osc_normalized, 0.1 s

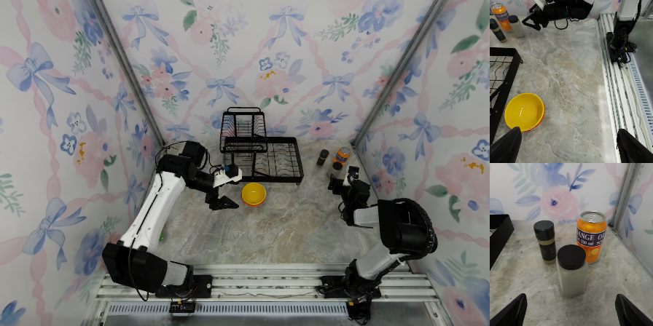R 423 -364 111, 96 -13 -26, -14 -99 0, 84. L 228 117 294, -1 -81 -58, -100 0 1, 85. Camera -119 83 882, 63 0 -78, 0 -100 0

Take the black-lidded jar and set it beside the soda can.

[0.000, 0.000, 0.000, 0.000, 0.000, 0.000, -0.82, 0.000, 0.000, 0.000, 0.000, 0.000, 0.000, -0.83]
